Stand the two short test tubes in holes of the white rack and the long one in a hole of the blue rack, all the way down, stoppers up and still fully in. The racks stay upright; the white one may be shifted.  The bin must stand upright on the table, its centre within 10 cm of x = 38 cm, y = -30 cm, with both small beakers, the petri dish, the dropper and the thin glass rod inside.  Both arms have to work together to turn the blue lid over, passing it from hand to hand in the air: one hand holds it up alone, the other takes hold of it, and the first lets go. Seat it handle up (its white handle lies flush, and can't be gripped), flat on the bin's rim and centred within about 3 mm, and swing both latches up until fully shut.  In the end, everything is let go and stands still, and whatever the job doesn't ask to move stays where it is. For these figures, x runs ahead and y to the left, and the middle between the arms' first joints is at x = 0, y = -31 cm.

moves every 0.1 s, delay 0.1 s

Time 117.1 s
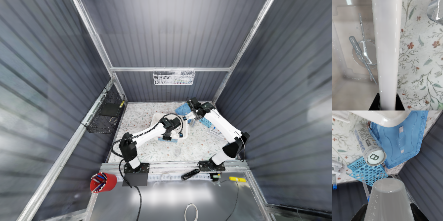C551 R562660367525580554461457581049 L500689328502599514488514402015

L501502503
L500501503
L500501502
L500501502
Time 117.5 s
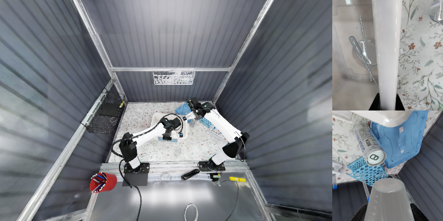C551 R562660367525580554461457581049 L500689329502599514488514402015

L500501502
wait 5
L500501501500501500529
L500500501500501500529
L500500500500501500522
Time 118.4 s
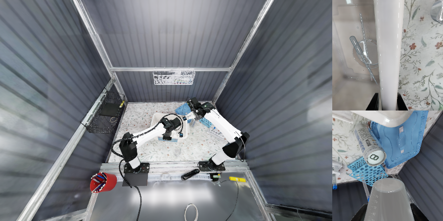C551 R562660367525580554461457581049 L500690330501599516489516402042

L500499497
L499498496
L499498496
L496491493496500501500
L492484490495500503500
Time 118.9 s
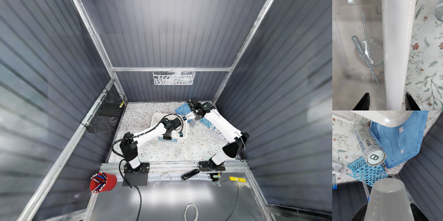C551 R562660367525580554461457581049 L500690330500599516489516402042

L492471489495499502500
L493464488495498501500
L499465479495496500517
L504469469495495499517
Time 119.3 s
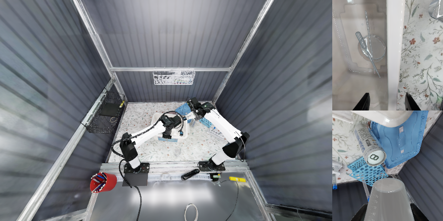C551 R562660367525580554461457581049 L500679329501599516490516402050

L506475464495495499509
R493502499497497500500 L513488460495496499515
R486503498495495499500 L518498461495496498515
R481504498494493498500 L523505461495497497508
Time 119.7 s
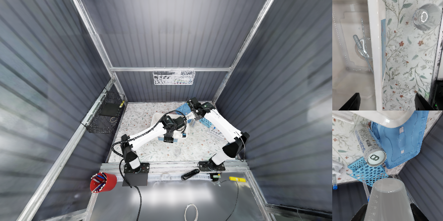C551 R562661367525581552461459582049 L504674318502599514490514401073

R483500499496494498500 L517505472496496497500
R478498500496493498500 L517516478495496498513
R472497501496491498500 L518528482495497500513
R464498503495489498500 L522538479494498501507
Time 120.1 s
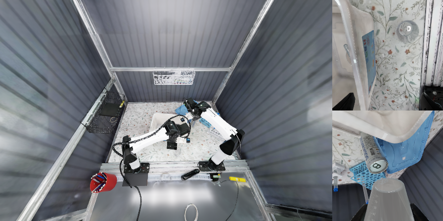C551 R555663367523584550455464581049 L509676311504599511492512401086

R472500500496491498500 L520530482495499500500
R473503500495492498500 L519531485495499499500
R472505499495491497500 L518532487495498499500
R467506501495491497500 L517537486495499500500
